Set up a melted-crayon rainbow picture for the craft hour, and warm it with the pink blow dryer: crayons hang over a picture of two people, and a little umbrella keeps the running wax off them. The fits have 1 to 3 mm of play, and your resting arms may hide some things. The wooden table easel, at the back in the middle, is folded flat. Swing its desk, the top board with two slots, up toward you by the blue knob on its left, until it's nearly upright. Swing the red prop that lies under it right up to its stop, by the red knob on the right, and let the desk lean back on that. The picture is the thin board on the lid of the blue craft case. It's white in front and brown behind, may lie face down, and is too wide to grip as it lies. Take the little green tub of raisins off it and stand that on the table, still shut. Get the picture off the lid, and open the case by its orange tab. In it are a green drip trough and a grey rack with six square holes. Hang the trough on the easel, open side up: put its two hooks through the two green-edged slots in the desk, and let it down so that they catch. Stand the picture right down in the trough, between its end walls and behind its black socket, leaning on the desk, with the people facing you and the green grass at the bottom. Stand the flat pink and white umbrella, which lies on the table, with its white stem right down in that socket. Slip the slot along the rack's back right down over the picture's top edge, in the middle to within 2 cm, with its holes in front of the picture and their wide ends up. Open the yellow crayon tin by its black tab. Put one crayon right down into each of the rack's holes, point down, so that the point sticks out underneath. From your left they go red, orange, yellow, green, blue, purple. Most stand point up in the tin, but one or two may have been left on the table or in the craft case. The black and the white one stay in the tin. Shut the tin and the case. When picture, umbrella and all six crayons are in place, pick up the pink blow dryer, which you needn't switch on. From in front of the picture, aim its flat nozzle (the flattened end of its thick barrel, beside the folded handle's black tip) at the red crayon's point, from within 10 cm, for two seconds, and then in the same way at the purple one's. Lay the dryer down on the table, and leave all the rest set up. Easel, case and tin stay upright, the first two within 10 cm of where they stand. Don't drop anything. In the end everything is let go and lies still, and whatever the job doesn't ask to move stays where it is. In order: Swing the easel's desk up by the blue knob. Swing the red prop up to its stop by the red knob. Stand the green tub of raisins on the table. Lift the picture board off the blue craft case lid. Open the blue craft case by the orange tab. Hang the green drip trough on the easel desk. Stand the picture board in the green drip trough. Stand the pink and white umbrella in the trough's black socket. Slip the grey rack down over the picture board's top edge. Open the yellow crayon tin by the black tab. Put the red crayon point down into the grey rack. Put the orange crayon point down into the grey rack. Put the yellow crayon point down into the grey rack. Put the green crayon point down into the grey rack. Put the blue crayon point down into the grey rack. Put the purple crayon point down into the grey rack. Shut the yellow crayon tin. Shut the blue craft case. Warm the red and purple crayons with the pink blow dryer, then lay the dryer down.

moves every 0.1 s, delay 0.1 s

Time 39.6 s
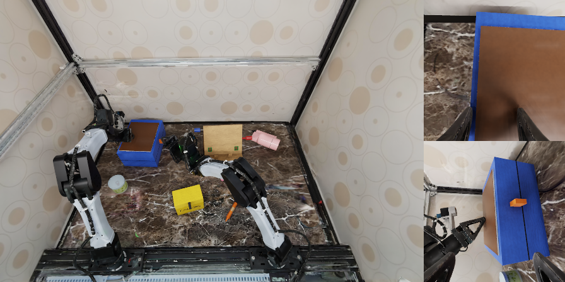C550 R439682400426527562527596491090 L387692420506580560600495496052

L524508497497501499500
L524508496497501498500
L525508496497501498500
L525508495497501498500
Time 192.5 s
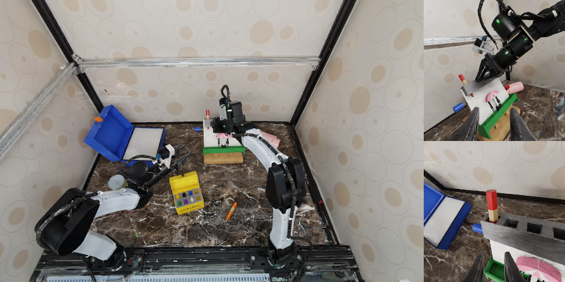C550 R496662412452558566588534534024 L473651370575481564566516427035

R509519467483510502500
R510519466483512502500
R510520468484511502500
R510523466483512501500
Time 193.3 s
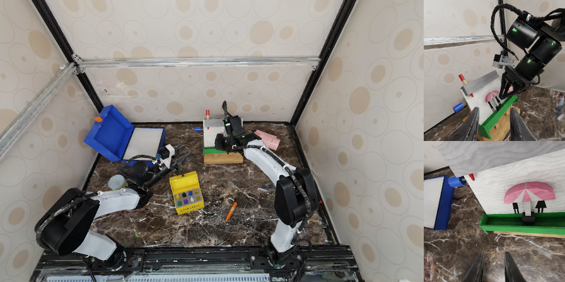C550 R502674392463576553591541505024 L473651370575481564566516427035

R512524464484513498500
R513525462484513497505
R514526460484514496505
R515526460484514496500
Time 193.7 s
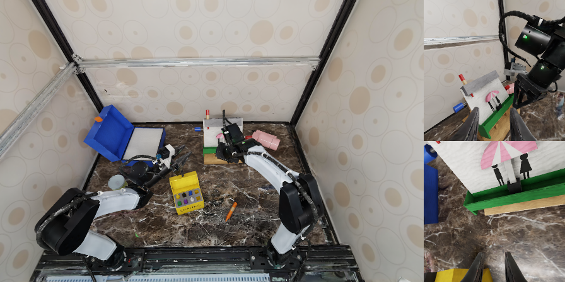C550 R505681381470584546592539489026 L473651370575481564566516427035

R515526460484514495500
R516527459485514494500
R516528458485514493500
R514521468488511495500
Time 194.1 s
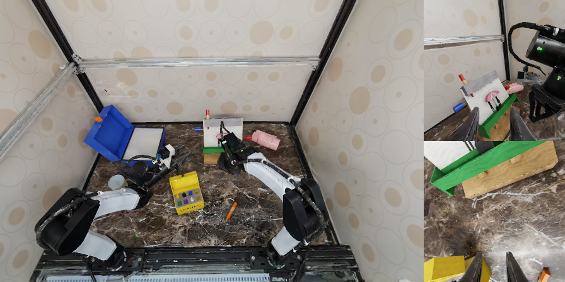C550 R508688369478590537591532474028 L473651370575481564566516427035

R514519469489511494500
R515521467489511493500
R516525459488512491500
R514520467490510492500
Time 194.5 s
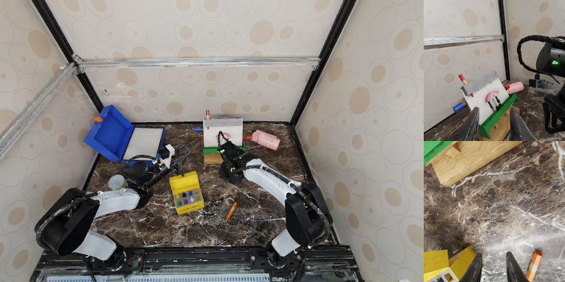C550 R511694359485594530590525464028 L473651370575481564566516427035

R516520467491510491500
R517519468492509490500
R517521465491509489500
R516519468492508490500
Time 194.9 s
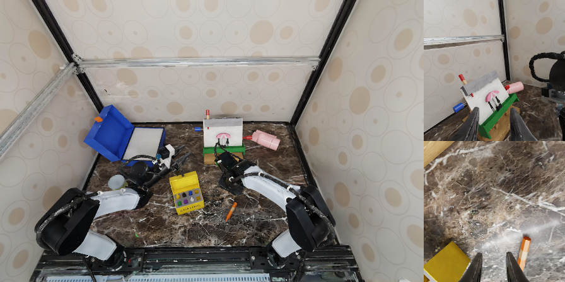C550 R513699350493597524588517456028 L473651370575481564566516427035

R514513479494507492500
R514510481495506493500
R513509483496505493500
R512509482495504492500
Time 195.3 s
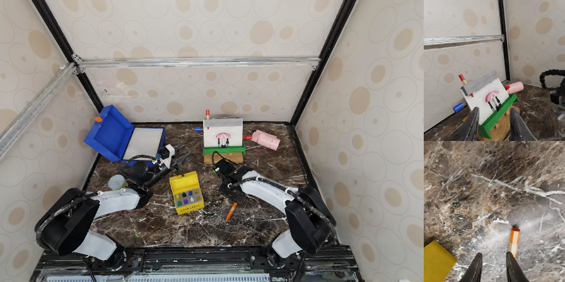C550 R515703344499598520587511452028 L473651370575481564566516427035

R512509483495504492500
R512508485495504493500
R512509485495503493500
R512509485495503493500
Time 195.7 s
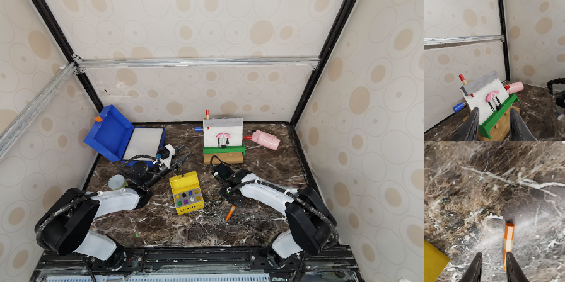C550 R516705340502598519586508450028 L473651370575481564566516427035

R512508486496503493500
R512507487496503493500
R511505490497502493500
R510503492497502494500
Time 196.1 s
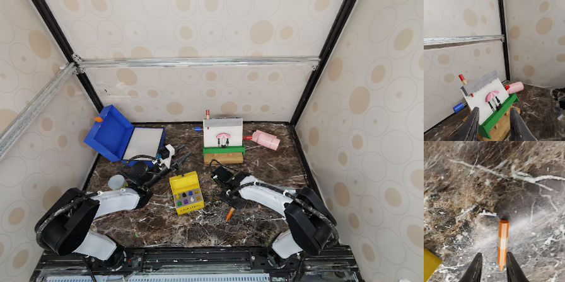C550 R516707338504598517586506449028 L473651370575481564566516427035

R510502493497502494500
R510502493497502495500
R510502493497501495500
R510502493497501495500
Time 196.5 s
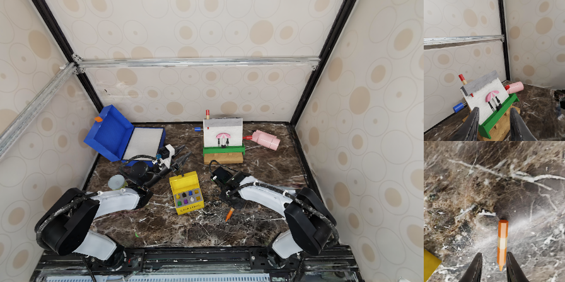C550 R517707337505598517585505448028 L473651370575481564566516427035

R508502494497501495500
R506502496498501496500
R503502497
R501502499
